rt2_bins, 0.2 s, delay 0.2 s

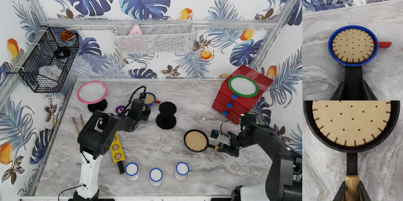R 242 -282 53, 15 41 -90, 94 -33 0, 20. L 501 92 23, 78 -24 -58, -29 -96 0, 28. Camera -116 58 874, 62 -1 -78, -1 -100 1

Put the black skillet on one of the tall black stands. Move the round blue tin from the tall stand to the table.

0 128 128 128 128 128 128 255 128 128 128 128 128 128 255
